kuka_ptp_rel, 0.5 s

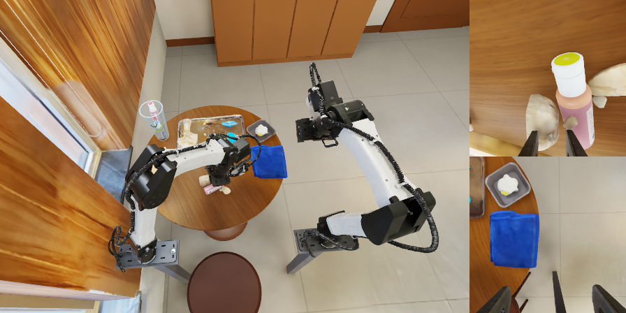R joints 13 72 79 -69 6 12, 284 -262 249, 47 0 -88, 0 -100 0, 69. L joints -52 114 82 -64 -17 25, 249 69 51, 17 26 -95, -96 -18 -22, 23. Camera -193 2 900, 53 -2 -85, -7 -100 -3

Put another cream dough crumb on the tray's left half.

R: GRIP(69.5)
L: PTP_REL {A1 -0.08, A2 -0.15, A3 -0.40, A4 0.21, A5 0.08, A6 -0.05}
L: GRIP(23.6)
